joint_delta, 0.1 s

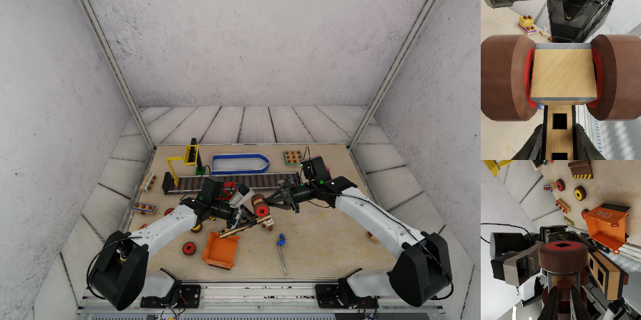R joints 25 80 64 -35 -58 71, 239 -36 246, -5 91 -41, -45 -39 -80, 13. L joints -30 79 47 -13 60 7, 203 17 188, -13 -92 -36, -85 -9 52, 31. Camera -125 54 880, 66 1 -75, 0 -100 -1

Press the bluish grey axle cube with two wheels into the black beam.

R491497478501493467487 L499502496500504496469
